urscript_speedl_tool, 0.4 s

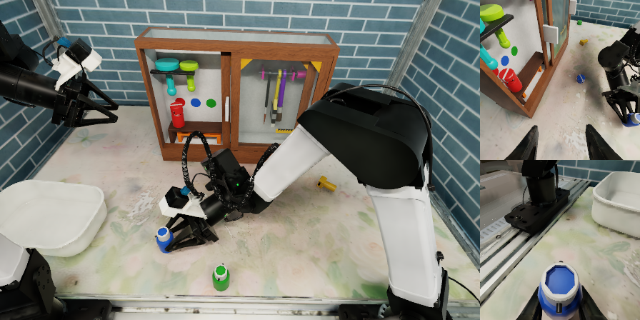R -134 472 264, -82 35 -45, -48 0 88, 34. L -259 279 442, 83 50 25, 31 -4 -95, 50. Camera 522, 2 68 74, 100 -3 0

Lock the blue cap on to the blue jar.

speedl(in_tool([0.046, -0.013, -0.103, -0.04, 0.00, 0.02]), a=5) # right
rq_move(255) # right
speedl(in_tool([0.000, 0.042, 0.053, 0.19, 0.00, -0.12]), a=5) # left
rq_move(119) # left
